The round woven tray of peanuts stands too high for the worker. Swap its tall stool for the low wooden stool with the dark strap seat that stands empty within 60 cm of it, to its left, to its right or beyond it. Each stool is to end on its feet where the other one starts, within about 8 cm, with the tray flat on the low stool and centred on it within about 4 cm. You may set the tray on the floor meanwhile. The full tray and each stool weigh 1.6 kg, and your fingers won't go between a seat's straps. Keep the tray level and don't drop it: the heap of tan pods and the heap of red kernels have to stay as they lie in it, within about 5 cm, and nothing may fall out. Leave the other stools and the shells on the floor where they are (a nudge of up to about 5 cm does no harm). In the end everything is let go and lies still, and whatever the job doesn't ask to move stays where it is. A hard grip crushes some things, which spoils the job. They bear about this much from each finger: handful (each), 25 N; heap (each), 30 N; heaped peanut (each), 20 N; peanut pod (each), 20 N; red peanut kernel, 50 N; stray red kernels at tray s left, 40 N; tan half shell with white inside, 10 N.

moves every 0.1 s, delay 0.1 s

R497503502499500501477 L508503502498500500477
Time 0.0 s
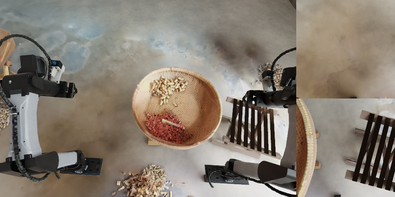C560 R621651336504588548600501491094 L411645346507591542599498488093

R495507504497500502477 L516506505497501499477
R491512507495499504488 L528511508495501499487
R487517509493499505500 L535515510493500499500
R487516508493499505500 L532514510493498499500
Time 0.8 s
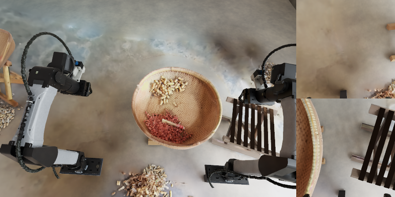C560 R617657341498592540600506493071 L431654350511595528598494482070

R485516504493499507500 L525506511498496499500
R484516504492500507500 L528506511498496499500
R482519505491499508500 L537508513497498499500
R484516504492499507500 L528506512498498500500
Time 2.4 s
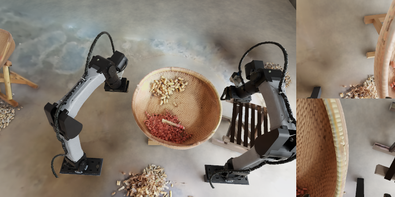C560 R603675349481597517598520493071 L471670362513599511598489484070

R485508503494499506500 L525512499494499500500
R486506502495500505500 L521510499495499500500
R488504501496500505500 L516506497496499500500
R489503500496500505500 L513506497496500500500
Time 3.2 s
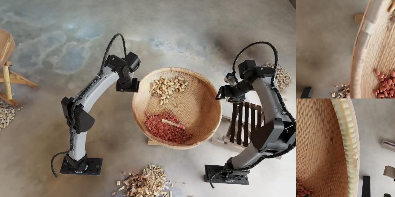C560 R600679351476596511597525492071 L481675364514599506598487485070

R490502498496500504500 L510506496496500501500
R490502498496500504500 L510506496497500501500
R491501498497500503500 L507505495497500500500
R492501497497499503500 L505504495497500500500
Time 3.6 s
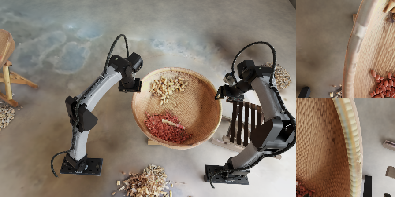C560 R599679352475596510596526492071 L484676364514599505598487486070

R493500497497499503500 L503503496
R493500497497499503500 L502503497
R493500497497500503500 L502503497
R493500497497500502500 L502503497
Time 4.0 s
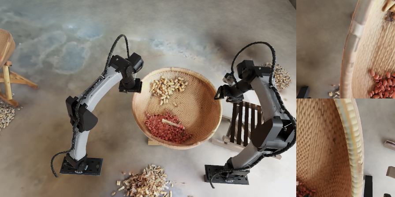C560 R599679352475596510596526492071 L484676364514599504598486486070

R494500497498500502500 L502502497
R496500498 L501501497
R499500498 L501500498
hold
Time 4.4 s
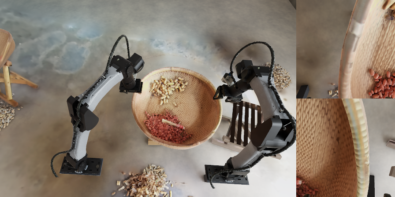C560 R597679352473596509596528492071 L484677363514599503598487486070

hold
hold
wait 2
R502514501 L502515500
R503528501 L504529501
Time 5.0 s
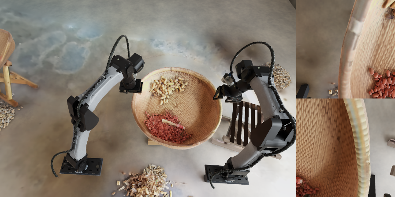C560 R597680351473596508596528492071 L484677363514599502598487486070

R504539500 L505539501
R505539503 L507533503504500498500
R504527507505500499500 L508517507507500496500
R504519509506499499500 L508506508508500495500
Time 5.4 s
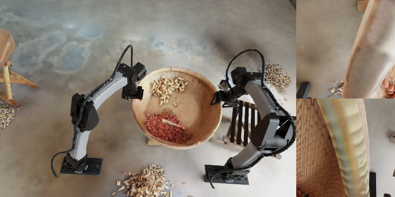C560 R597693349472596503596528490071 L485695361509600496599491486070

R504511509505499499500 L507494509508500494500
R504507506504499499500 L504491507507500495500
R504505503503499500460 L502488504505499496460
R504505501502499500460 L500487502505499497460
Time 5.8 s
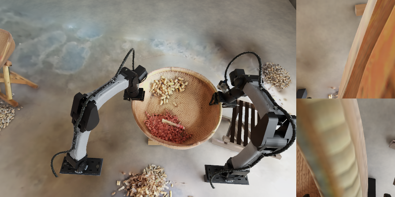C560 R597695351473596507596528491052 L487697363511599499598489486051

R504504500501499500460 L499486501504500497460
R503502500501499500469 L499486500504500497469
R503502500501499500478 L499487500504499497475
R498500500501499500489 L496491501504494500479
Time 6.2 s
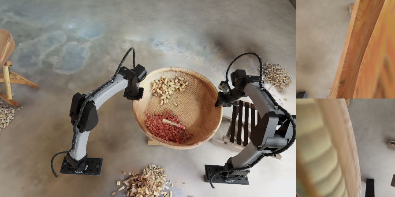C560 R599696351473596507596528491013 L488695363516599498597484479020

R498500500501499500489 L494494503504492502481
R498500499501499500489 L494494503504492503482
R498500499 L494494503504492503482
R498490501503499500490 L493483505506493503490
R498481503505499500490 L492472507508492503490
R498470505506499500490 L491460509509492503490
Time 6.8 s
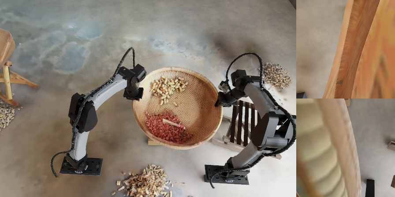C560 R599696352473596507596528491013 L488695362516599498597483480019

R497459507508499500490 L491448512511493502490
R487448505508499500490 L482444512511493503483
R479442500507500499490 L472447510509494504484
R466450494505502499490 L458458510508496505485
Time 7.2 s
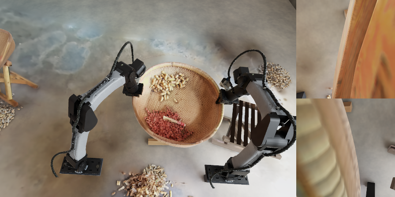C560 R599689355472595512595529492013 L488683364519598502596482480016

R454458489503503499490 L448466510507497505486
R448462486503504499490 L442472510507498505490
R462464487504503498490 L455475508508497505490
R464464488506504498490 L458476510509497504490
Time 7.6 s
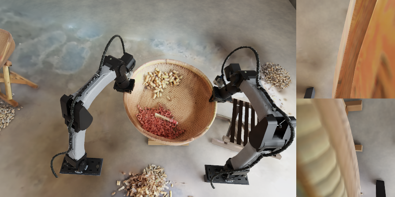C560 R585686353471595509595530489013 L474679366518598498596482478016

R464464489507504497490 L459477513511498503490
R457465489507504497490 L452478516511499503490
R463467491507504498490 L458478514511498504490
R462468493508504498490 L458477515511497504490
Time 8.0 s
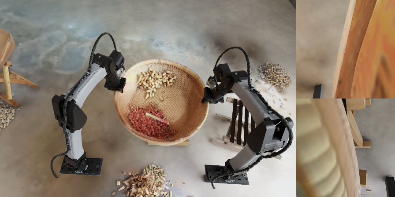C560 R573684351472596510595529485013 L463679367519598497595481475016

R462468493508503498490 L457477515512497504490
R455468492508504498490 L452478515512498504490
R463469494508503499490 L459477513512497504490
R462472495507503499490 L458476513511496504490
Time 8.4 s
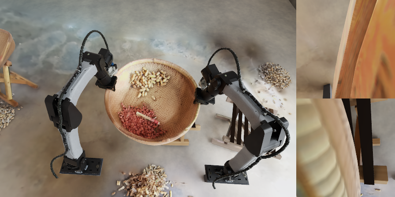C560 R562682348474596511594527481013 L452678369520598496593480471016

R460474495506502499490 L455478513511496505490
R453476495506502499490 L449478514511496505490
R459480497506502500490 L456479512510496506490
R458482496505502501490 L455479511510496506490
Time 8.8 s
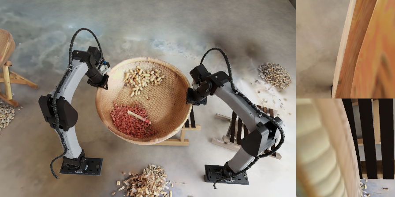C560 R551680346476596513594526478013 L442678371522598496592478467015

R458482495505502501490 L454479512510496506490
R452480495505502500490 L449479515510496506490
R460482497505502500490 L458479514510496506490
R460484496504503500490 L458481516510497507490
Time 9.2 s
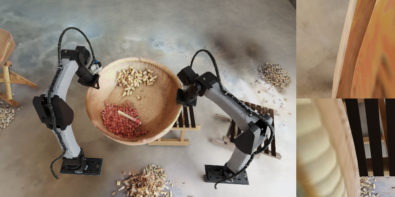C560 R538680345476596514594526477013 L430677372522597496591478466015

R460486493504504500490 L459485518509497507490
R455488492503504500490 L455488521509498506490
R461489493503504500490 L461487519509498507490
R461491493503504500490 L460488518509498507490
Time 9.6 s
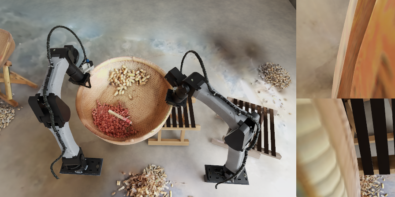C560 R526680344477596515593526474013 L419678374523597496590477463015

R460492491503504500490 L460489518509498507490
R455493489503505501490 L456490520510499507490
R462494491504504501490 L462488518510498507490
R462498490503505501490 L463492518509498508490
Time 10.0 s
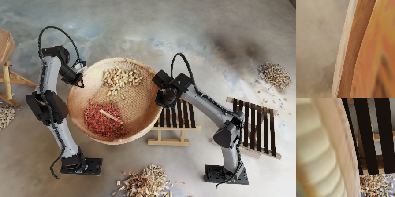C560 R515682343479596515592525471013 L408681376524597495589476461015

R462500490503505501490 L464494520509499508490
R457503490503505501490 L460496522510499507490
R463501491503505502490 L465493521510499508490
R465505490503505502490 L467496520510499508490
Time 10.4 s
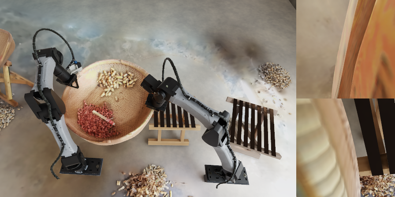C560 R504687341480597515592524468013 L399687378524597493587475458015

R466508489503505502490 L470499521510499508490
R463512490504506502490 L468502524510500508490
R468508492504505502490 L472498524511499508490
R469513492504505502490 L473501524511499508490
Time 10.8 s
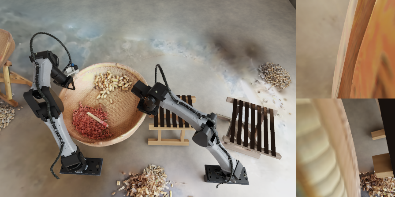C560 R495694339481597515590524464013 L391694380524597492585475454014

R470515492504505502490 L475503523511499508490
R469518491504505502490 L474507523510499508490
R473513491504504503490 L478505521510499508490
R474517490503504503490 L479510520509499507490
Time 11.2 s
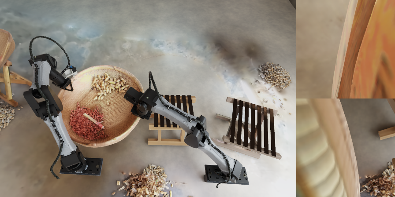C560 R488704338482597517589524460014 L386702383523597493584477451014

R475519490503504503490 L481513519508499507490
R472524491503504503490 L478516521509499507490
R474520493504503503490 L480511521509498508490
R475523493504502504490 L480514519509498508490
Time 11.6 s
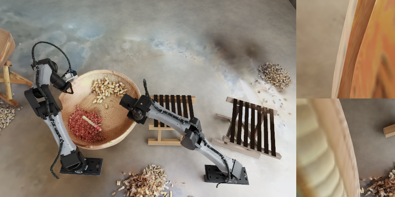C560 R483714336483597517587523457014 L382712384523597492582476449014

R478522492504502504490 L482514518509497507490
R477523492504502504490 L483518517509498507490
R481509492504501504490 L487510517509498506490
R481512493504501503490 L487512517509497506490
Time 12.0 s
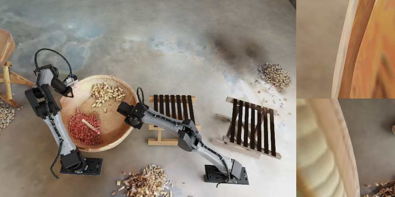C560 R479726334483597517587522455014 L379723383522597491582477447014

R480520494505501504490 L485515519509497507490
R478527494505501504490 L483521519509497507490
R480521494505501504490 L485515519509497507490
R481522494504501504490 L485517517509497507490
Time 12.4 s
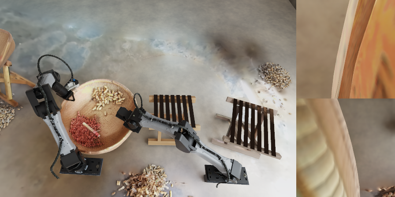C560 R477737332484597517586523455014 L377734382522597492581477446014

R482522494504500504490 L485518516509496507490
R482526494504500504490 L485522515508496507490
R483519495504500504490 L487516517508496507490
R484521494503500504490 L487519516508496507490
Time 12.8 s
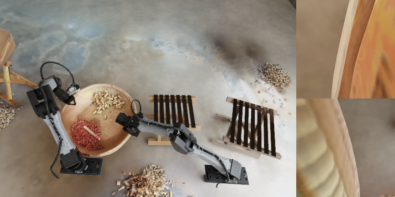C560 R475749331483597518586523455014 L375745381522597493581478446014

R484522494503500504490 L487520515508496507490
R484525493503500504490 L487524514508496506490
R484529493503500503490 L487529514507496506490
R485531493503500503490 L488532514507496506490
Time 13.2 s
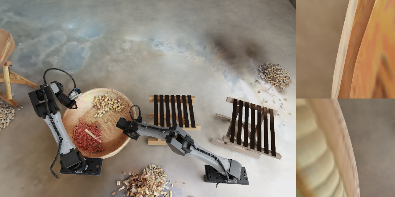C560 R474762329482597519586524455014 L374757379521597493582479446014

R484515496503500504490 L489518515507496506490
R486506498503500503490 L490511517507496506490
R486500500503500503490 L489506520507496505490
R486499500502500503490 L490506520506496505490
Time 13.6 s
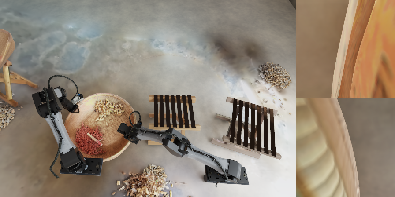C560 R473774328482596519586525455014 L373768377520598494582480446014

R488500499502500503490 L492509519506496505490
R488493499502500503490 L492502519506496505490
R488489498501500503490 L493498519505496505490
R488486498501500503490 L493495519505496505490
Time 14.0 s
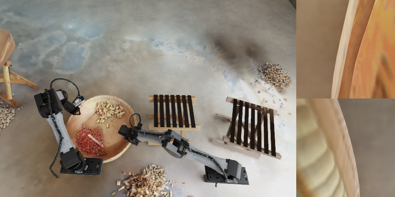C560 R473780327482597519586525455014 L373774376521598493582479446014

R489487498501500503490 L493496518505496505490
R489489497501500503490 L493498517504496505490
R491491495 L494501516504496505490
R492493494500500502490 L494503515504496505490
R493496493 L495506514504496506490
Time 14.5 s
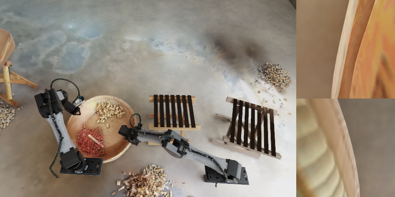C560 R474780327482597518586525455014 L374774376520598493582479447014

R493496492500500502490 L495507514504496505490
R493496492500500502540 L495507514504496505540
R493495493500500502540 L495507514504496505540
R493495493500500501540 L496505512504497504540
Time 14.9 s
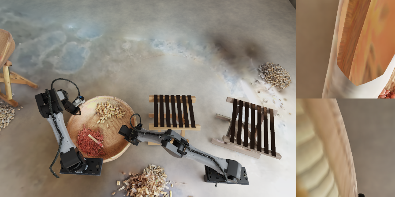C560 R473781325480597516587525456052 L372775380516599496584485449052

R494492500501501501524 L500504502501499501524
R497492507502502501517 L500504498500500500517
R499494508502503501506 L501504496499501499506
R502496507 L501504495
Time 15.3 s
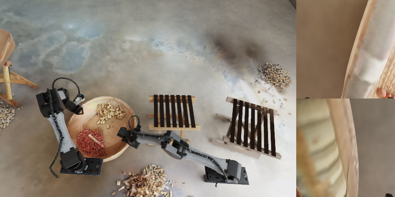C560 R471780323479597516586526457075 L372775381514599499586487450074

R501497506 L501503495
R501497506 L501502496
R499496504 L501500498
R499496503
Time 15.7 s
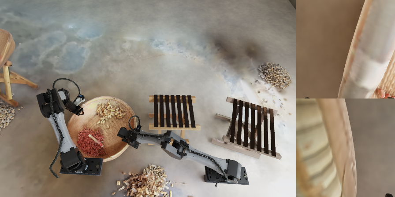C560 R471780323480597517586526456075 L372776381515599497585486450074

R499496502
R499496502
R499498502
hold
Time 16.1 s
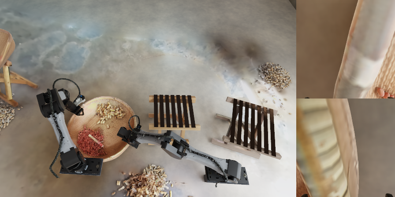C560 R471779324479596518586527456075 L372776380515599497585486449074

hold
R501502500
R501502499
R501502499
R501502499
R501502499
R501502499
R501502499
R500492499
R499483499
R497463499500499501500
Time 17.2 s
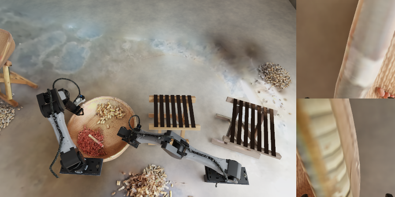C560 R472779324480596517586526456075 L372776380515599497585486449074

R494443499501499503500
R493426498502499506500
R492418498503498508500
R497419497504498510500
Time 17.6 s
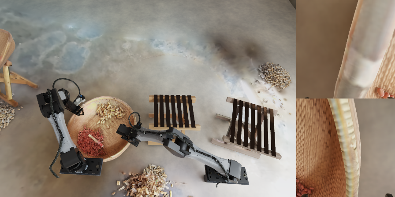C560 R472760324478596518585528456075 L372776380515599497585485449074

R501424497504498510500
R509430497504498510496
R511432499504498512500
R518434501504497513500
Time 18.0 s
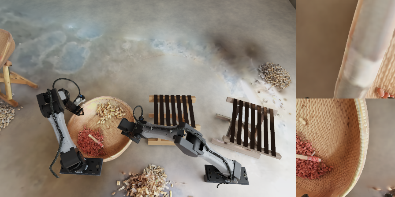C560 R476735322469593522582538458072 L372776380515599497585485449074

R521433504504497515500
R526436510504497516500
R529438513505497517500
R534445515505497518500
